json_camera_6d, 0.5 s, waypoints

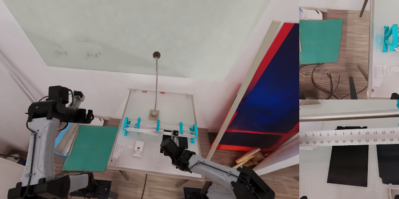R 134 289 807, -1 -2 100, 99 14 1, 95. L -344 92 662, 3 24 97, 100 5 -4, 95. Camera 883, 2 -65 -76
{"right": {"position": [0.134, 0.289, 0.807], "rotation": [0.142, -0.990, -0.020, 0.990, 0.142, 0.010], "gripper": 0.095}, "left": {"position": [-0.344, 0.092, 0.662], "rotation": [0.058, -0.969, 0.240, 0.998, 0.049, -0.044], "gripper": 0.095}}

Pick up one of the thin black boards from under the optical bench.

{"right": {"position": [0.125, 0.299, 0.836], "rotation": [0.163, -0.985, -0.050, 0.987, 0.163, 0.000], "gripper": 0.095}, "left": {"position": [-0.344, 0.092, 0.662], "rotation": [0.058, -0.969, 0.240, 0.998, 0.049, -0.044], "gripper": 0.095}}
